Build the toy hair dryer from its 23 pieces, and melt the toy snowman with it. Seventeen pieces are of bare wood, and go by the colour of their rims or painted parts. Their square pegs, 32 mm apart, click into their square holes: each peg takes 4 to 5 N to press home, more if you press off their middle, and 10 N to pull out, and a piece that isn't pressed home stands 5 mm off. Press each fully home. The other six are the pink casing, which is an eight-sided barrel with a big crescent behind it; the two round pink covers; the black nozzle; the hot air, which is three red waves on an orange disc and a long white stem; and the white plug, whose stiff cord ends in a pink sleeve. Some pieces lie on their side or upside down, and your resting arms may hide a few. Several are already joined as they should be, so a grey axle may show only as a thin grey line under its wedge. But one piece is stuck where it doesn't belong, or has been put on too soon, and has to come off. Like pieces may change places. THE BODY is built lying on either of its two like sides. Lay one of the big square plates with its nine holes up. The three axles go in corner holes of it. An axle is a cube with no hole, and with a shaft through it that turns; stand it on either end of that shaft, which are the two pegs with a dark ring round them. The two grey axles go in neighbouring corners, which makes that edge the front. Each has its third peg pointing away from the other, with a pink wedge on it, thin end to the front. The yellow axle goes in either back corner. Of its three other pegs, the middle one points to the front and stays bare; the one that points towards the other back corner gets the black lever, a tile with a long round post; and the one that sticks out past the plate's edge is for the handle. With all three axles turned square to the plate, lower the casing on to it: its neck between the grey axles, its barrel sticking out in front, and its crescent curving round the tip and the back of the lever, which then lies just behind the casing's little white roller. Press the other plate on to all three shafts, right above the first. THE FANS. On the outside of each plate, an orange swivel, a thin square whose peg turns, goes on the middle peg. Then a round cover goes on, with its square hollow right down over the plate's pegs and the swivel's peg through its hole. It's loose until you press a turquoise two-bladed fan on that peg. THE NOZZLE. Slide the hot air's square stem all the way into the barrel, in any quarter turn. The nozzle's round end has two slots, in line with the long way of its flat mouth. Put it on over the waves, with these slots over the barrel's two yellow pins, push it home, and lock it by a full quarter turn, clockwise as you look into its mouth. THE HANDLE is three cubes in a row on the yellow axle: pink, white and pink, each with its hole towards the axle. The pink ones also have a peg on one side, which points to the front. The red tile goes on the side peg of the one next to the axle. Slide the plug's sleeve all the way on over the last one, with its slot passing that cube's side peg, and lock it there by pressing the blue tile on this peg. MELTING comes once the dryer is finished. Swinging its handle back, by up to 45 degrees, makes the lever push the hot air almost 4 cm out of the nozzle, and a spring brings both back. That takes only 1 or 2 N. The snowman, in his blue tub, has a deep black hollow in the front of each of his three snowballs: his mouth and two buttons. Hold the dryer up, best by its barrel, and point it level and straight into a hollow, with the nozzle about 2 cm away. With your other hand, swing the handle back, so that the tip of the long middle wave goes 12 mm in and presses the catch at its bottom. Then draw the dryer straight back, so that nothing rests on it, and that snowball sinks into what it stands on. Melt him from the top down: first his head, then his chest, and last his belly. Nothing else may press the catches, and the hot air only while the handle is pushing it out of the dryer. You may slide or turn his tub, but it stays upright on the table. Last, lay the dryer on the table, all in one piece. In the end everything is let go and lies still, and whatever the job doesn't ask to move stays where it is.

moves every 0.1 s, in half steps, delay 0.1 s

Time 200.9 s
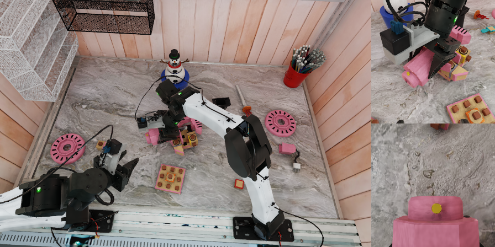C560 R476692349450586489473497596060 L462659316550544574584495446043

R495438497505500493490 L513536514472454444500
R495440493510500488490 L515544516465442429500
R492458489522500472490 L515544518462436419500
R489474484529500458490 L514542520460430411500
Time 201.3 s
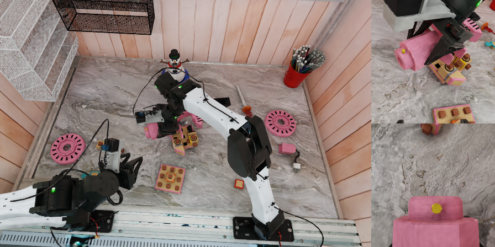C560 R476684352452588493474493596060 L464665318545545577589470466043

R486490480529500456490 L512534520465434417500
R493504485526504461490 L509530517470440422500
R509518494515508471490 L504522511479454439500
R514522502509508482490 L499516508486464454500
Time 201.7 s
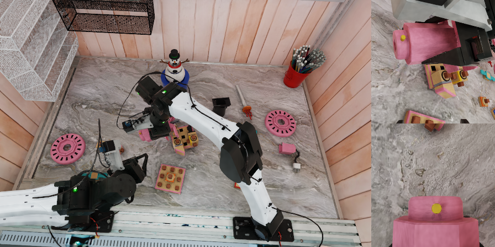C560 R471684348470595506467484593060 L467671320536546581575434504043

R513512506505508491490 L497508505493478471500
R506504501501506496490 L494506503497486484500
R502496500502506500490 L494506501501492492500
R500492500 L492506501502494498500
